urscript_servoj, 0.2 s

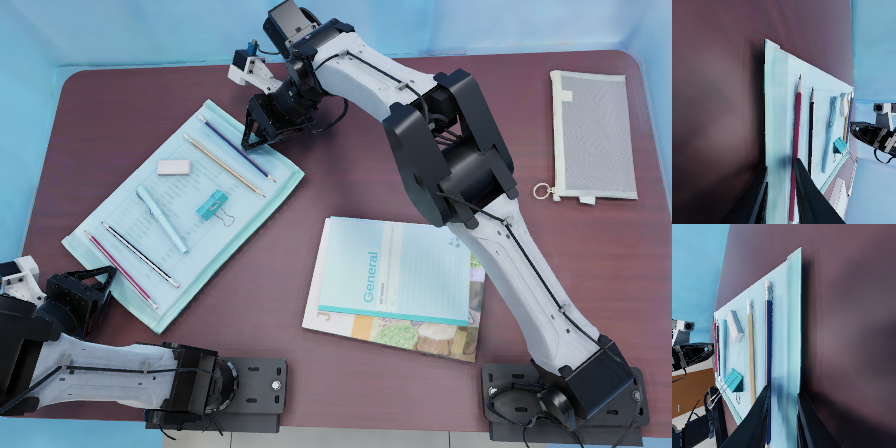R joints 37 153 128 -47 -46 3, 374 208 21, -26 71 -66, 55 -45 -70, 26. L joints 83 97 37 -38 47 28, 145 413 22, 71 -18 -68, 56 -45 70, 27. Camera -6 1 710, 33 9 -94, 3 -100 -9
servoj([0.6484, 2.6691, 2.2305, -0.8141, -0.8040, 0.0604]) # right
rq_move(185) # right
servoj([1.4501, 1.6945, 0.6412, -0.6608, 0.8118, 0.4871]) # left
rq_move(182) # left

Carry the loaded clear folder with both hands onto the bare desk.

servoj([0.6407, 2.6511, 2.2736, -0.9076, -0.6990, 0.0267]) # right
rq_move(183) # right
servoj([1.4572, 1.6143, 0.6672, -0.6600, 0.7176, 0.4828]) # left
